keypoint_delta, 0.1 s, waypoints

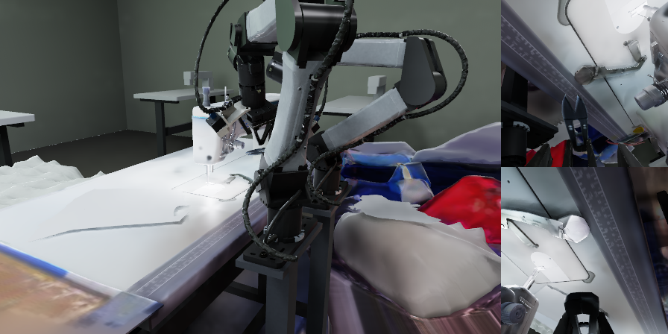R 64 203 913, -39 92 5, 56 28 -78, 21. L 13 170 873, 7 91 40, -53 -31 79, 52. Camera 332, 0 27 96, 100 -1 0

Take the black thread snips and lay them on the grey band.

R501498500503501497489496516 L499501498505502495503497503
